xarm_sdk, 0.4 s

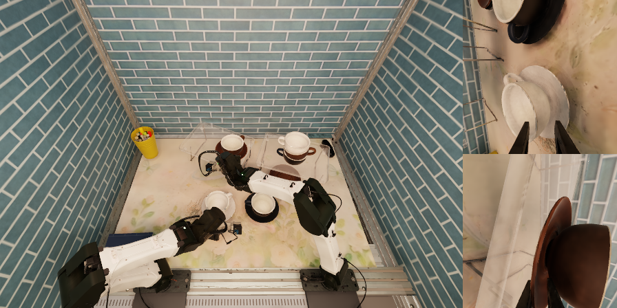R 453 49 160, 88 4 -48, 48 2 88, 18. L 204 98 99, 62 -34 -71, -73 7 -68, 26. Camera -132 57 892, 65 -1 -76, -1 -100 0
right.set_servo_cartesian([452.9, 48.7, 160.3, 118.5, -0.2, 92.8])
right.set_gripper_position(158)
left.set_servo_cartesian([203.6, 97.8, 99.4, -136.3, -11.6, -106.6])
left.set_gripper_position(228)

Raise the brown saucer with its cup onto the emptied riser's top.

right.set_servo_cartesian([442.8, 39.7, 126.3, 133.4, 3.1, 93.4])
right.set_gripper_position(157)
left.set_servo_cartesian([202.3, 31.8, 87.0, -121.3, -9.8, -112.5])
left.set_gripper_position(234)
